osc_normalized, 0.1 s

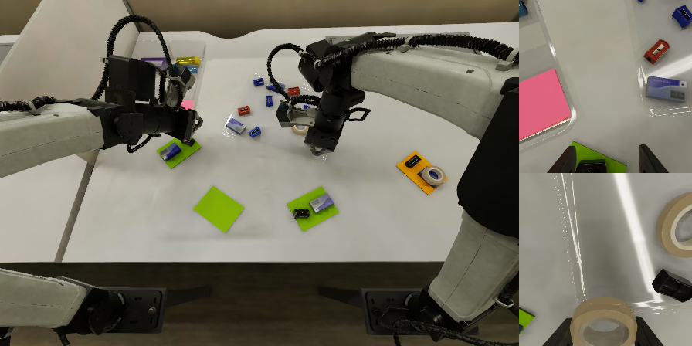R 361 -142 54, 0 0 -100, 93 -38 0, 46. L 422 179 84, 60 -28 -75, -44 -90 -1, 49. Camera 59 -7 541, 42 2 -91, 0 -100 -3

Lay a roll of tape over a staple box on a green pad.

[-0.071, -0.001, 0.019, 0.000, 0.000, 0.000, 0.23, 0.031, -0.068, 0.015, -0.001, 0.002, -0.019, -0.06]
